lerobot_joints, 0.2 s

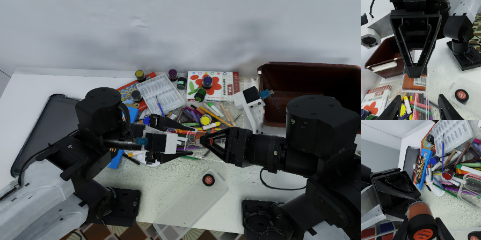R joints 29 39 29 -27 -39 45, 150 -33 189, 23 85 -47, 20 -51 -83, 35. L joints -25 50 18 4 59 44, 150 12 177, 5 -97 -25, -95 3 -32, 49. Camera 50 2 557, 36 8 -93, 8 -100 -5
{"right_j1.pos": 29.3, "right_j2.pos": 39.2, "right_j3.pos": 29.1, "right_j4.pos": -27.1, "right_j5.pos": -38.8, "right_j6.pos": 45.3, "right_grip.pos": 37, "left_j1.pos": -24.5, "left_j2.pos": 50.0, "left_j3.pos": 17.8, "left_j4.pos": 3.5, "left_j5.pos": 59.2, "left_j6.pos": 44.4, "left_grip.pos": 52}

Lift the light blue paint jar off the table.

{"right_j1.pos": 31.1, "right_j2.pos": 35.5, "right_j3.pos": 28.7, "right_j4.pos": -32.5, "right_j5.pos": -33.1, "right_j6.pos": 41.8, "right_grip.pos": 26, "left_j1.pos": -18.0, "left_j2.pos": 35.8, "left_j3.pos": 13.1, "left_j4.pos": 1.1, "left_j5.pos": 58.0, "left_j6.pos": 42.4, "left_grip.pos": 53}
